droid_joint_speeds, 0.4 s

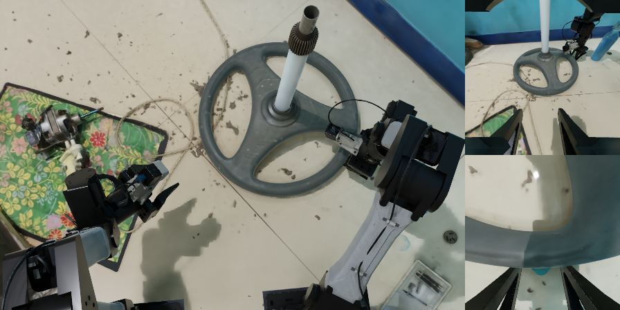R joints -31 144 74 -19 -7 -85, 332 -363 14, 8 10 -99, 81 -59 0, 58. L joints 10 98 18 29 53 47, 290 99 206, 51 -72 -47, -83 -56 -4, 55. Camera 107 -25 1145, 23 -2 -97, -9 -100 0

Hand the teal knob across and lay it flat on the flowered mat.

[0.00, 0.00, 0.00, 0.00, 0.00, 0.00, 0.37, 0.00, 0.00, 0.00, 0.00, 0.00, 0.00, 0.39]
